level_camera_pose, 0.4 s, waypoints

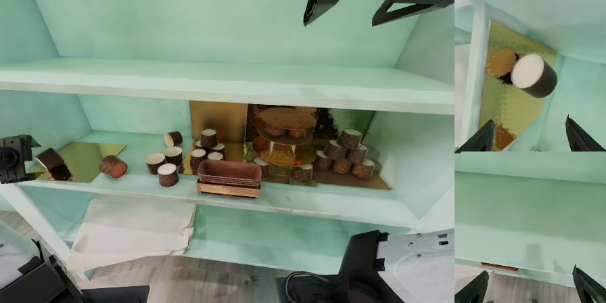R 155 -16 299, -3 55 83, 100 -1 4, 92. L -541 326 424, -18 60 78, -17 -80 58, 72. Camera 402, 1 56 83, 100 -2 0
R539496325497555583600499504092 L365582356482560578483420558072

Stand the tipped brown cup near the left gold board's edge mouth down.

L360582359475560576449425543072
